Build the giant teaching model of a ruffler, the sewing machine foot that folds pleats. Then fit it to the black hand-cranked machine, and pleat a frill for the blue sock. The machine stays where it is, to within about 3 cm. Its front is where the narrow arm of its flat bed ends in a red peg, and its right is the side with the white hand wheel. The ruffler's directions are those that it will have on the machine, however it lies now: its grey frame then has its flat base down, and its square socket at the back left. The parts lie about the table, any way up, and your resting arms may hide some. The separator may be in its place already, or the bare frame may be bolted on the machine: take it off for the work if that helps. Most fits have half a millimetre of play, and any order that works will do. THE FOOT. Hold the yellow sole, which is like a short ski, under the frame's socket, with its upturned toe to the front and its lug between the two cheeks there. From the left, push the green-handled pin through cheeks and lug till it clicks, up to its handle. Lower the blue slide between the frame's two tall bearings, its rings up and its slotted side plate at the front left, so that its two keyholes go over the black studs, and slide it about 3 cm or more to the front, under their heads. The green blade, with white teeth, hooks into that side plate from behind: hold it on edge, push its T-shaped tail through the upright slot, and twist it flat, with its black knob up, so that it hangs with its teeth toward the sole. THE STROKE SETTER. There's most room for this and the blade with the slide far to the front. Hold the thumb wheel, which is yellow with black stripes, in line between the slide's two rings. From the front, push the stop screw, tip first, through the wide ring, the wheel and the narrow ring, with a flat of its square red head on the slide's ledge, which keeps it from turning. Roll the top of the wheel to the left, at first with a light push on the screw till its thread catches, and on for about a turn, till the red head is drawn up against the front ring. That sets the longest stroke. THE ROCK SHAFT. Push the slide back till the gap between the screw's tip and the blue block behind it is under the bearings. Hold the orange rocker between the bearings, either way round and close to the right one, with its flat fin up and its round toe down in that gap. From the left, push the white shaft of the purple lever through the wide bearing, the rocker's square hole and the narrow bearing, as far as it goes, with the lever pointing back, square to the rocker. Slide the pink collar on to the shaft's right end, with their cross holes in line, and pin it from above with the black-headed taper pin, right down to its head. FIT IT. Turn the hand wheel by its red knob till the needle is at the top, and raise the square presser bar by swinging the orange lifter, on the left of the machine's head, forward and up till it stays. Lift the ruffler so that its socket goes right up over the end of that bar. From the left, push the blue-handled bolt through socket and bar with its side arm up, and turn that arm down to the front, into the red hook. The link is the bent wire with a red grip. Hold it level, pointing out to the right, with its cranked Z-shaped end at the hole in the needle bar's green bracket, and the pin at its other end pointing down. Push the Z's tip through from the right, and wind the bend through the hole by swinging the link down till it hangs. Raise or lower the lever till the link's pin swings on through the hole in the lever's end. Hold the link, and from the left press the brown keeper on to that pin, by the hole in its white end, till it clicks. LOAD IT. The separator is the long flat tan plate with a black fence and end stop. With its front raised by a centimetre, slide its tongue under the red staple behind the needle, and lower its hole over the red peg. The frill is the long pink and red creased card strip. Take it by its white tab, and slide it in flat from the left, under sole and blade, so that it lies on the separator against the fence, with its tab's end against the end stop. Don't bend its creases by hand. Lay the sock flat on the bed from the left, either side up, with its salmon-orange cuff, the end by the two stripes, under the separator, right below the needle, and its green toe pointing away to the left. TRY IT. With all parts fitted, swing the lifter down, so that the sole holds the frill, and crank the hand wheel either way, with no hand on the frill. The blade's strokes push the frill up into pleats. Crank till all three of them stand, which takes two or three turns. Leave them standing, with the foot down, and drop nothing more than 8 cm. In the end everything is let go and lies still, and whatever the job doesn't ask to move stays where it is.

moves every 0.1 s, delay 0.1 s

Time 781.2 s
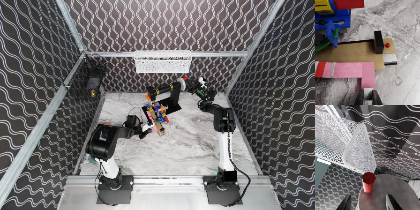C550 R556662440429465561484592535044 L488716365573561531536505407011

L501500501501503500500
L501501501499503500500
L502501500498503499500
L502501500498503499500
